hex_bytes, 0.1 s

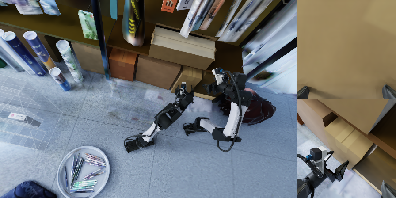R 499 790 483, -31 66 68, 87 -8 48, 91. L 433 1026 568, 24 16 96, 90 -39 -16, 92. Camera 1186, 13 91 40, 99 -15 0

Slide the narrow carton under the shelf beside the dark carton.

8008008008008008000028057FF827806808804000
